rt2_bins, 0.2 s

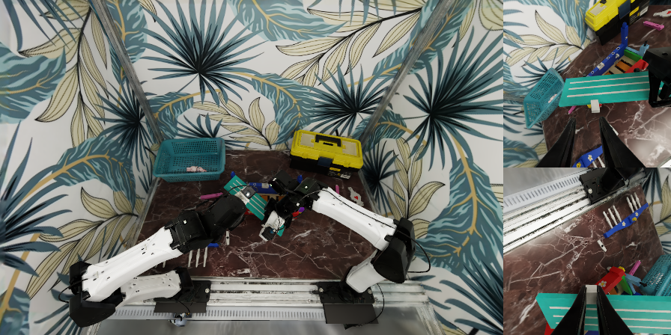R 189 4 198, -12 51 -85, 51 77 39, 16. L 224 114 293, 79 -23 -57, -54 -72 -45, 34. Camera -114 68 893, 63 -1 -78, 0 -100 2

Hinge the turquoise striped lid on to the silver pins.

0 130 129 131 130 129 126 255 128 128 128 128 128 128 161
